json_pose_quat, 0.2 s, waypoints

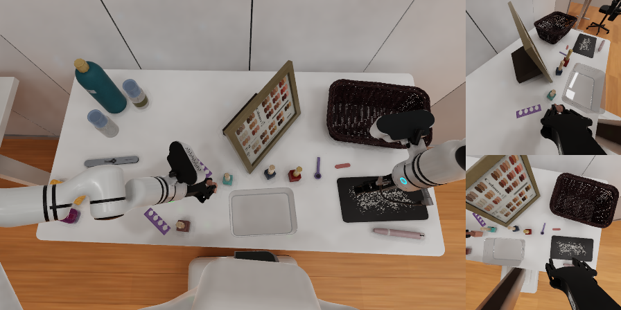R 278 -298 201, 4 1 -100, 18 -98 0, 62. L 300 97 101, 25 -43 -87, -86 -51 0, 17. Camera 145 4 850, 31 4 -95, 3 -100 -3
{"right": {"position": [0.278, -0.298, 0.201], "rotation": [0.002, -0.996, -0.092, -0.018], "gripper": 0.062}, "left": {"position": [0.300, 0.097, 0.101], "rotation": [0.128, 0.841, -0.476, 0.223], "gripper": 0.017}}

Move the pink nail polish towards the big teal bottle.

{"right": {"position": [0.277, -0.298, 0.201], "rotation": [0.002, -0.996, -0.092, -0.017]}, "left": {"position": [0.320, 0.106, 0.102], "rotation": [0.129, 0.841, -0.477, 0.222], "gripper": 0.000}}
